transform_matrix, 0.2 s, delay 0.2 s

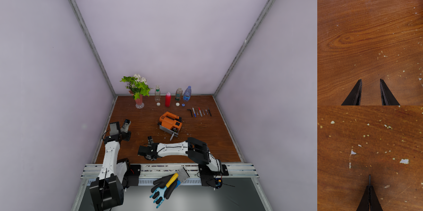R 129 130 14, 34 10 -94, 27 -96 -1, 2. L 239 317 112, 55 -15 -82, -26 -97 0, 29. Camera -116 87 895, 63 -1 -78, -1 -100 1
right matrix: 0.903 0.269 0.336 0.129 0.249 -0.963 0.100 0.130 0.351 -0.006 -0.936 0.014; gripper: 0.002
left matrix: 0.790 -0.259 0.555 0.239 -0.212 -0.966 -0.149 0.317 0.575 0.000 -0.818 0.112; gripper: 0.029

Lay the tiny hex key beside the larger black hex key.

right matrix: 0.908 0.260 0.327 0.128 0.244 -0.965 0.092 0.126 0.340 -0.003 -0.940 0.049; gripper: 0.000
left matrix: 0.790 -0.260 0.555 0.239 -0.212 -0.966 -0.151 0.317 0.575 0.001 -0.818 0.112; gripper: 0.030
